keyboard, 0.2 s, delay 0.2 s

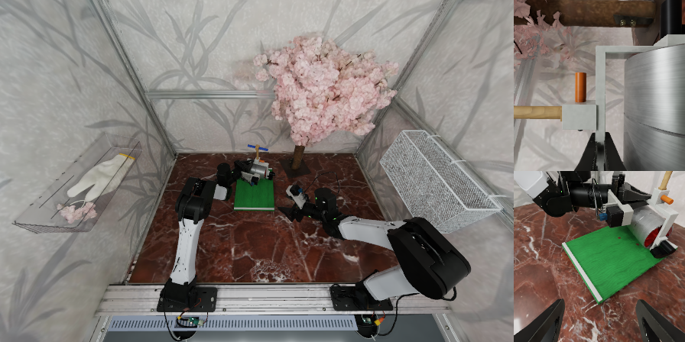R 117 675 385, -75 41 52, 57 0 82, 67. L -30 682 630, 70 -1 72, 0 100 1, 8. Camera 797, 0 77 64, 100 0 0

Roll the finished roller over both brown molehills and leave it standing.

L> x8
